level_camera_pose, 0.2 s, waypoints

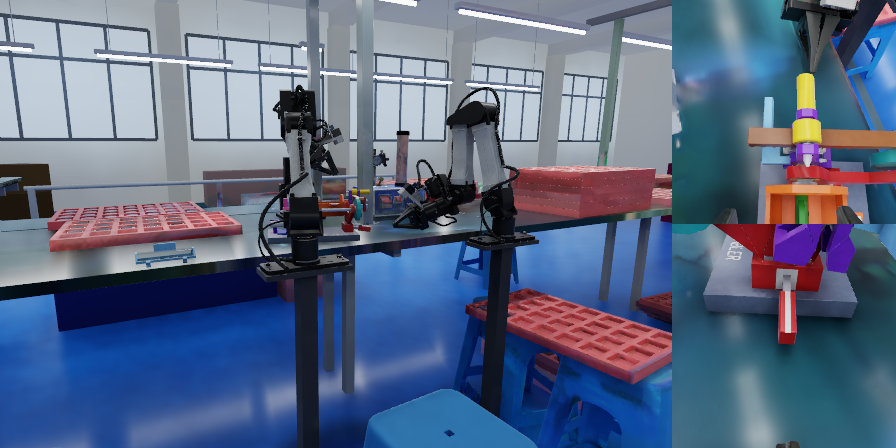R 196 252 1345, -93 35 -9, -13 -9 99, 0. L -9 82 1365, 74 67 7, 18 -10 -98, 44. Camera 288, 0 18 98, 100 0 0
R549563586407535491487491599000 L498521591574567507518490402044

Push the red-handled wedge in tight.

R544562587405529488484488598000 L498521588575566502517483403045
